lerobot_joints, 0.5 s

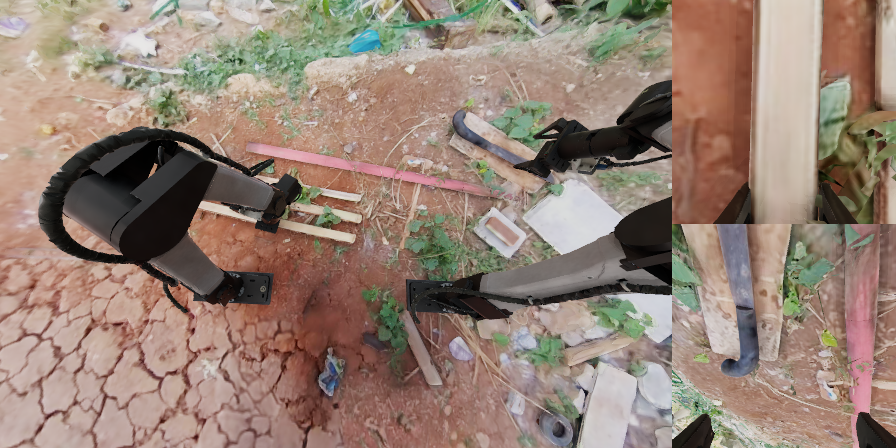R joints -35 113 89 -46 -19 81, 400 -508 221, 45 9 -89, -83 40 -38, 85. L joints -27 114 39 -25 -23 -109, 216 257 41, 4 41 -91, 98 -17 -4, 39. Camera 65 11 683, 23 1 -97, 4 -100 0
{"right_j1.pos": -35.0, "right_j2.pos": 113.3, "right_j3.pos": 88.7, "right_j4.pos": -45.9, "right_j5.pos": -19.4, "right_j6.pos": 80.9, "right_grip.pos": 91, "left_j1.pos": -27.0, "left_j2.pos": 113.6, "left_j3.pos": 39.0, "left_j4.pos": -25.1, "left_j5.pos": -22.7, "left_j6.pos": -108.7, "left_grip.pos": 41}

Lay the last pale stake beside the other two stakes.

{"right_j1.pos": -35.0, "right_j2.pos": 113.3, "right_j3.pos": 88.7, "right_j4.pos": -45.9, "right_j5.pos": -19.4, "right_j6.pos": 80.9, "right_grip.pos": 92, "left_j1.pos": -27.0, "left_j2.pos": 118.2, "left_j3.pos": 38.2, "left_j4.pos": -19.5, "left_j5.pos": -23.1, "left_j6.pos": -108.2, "left_grip.pos": 67}
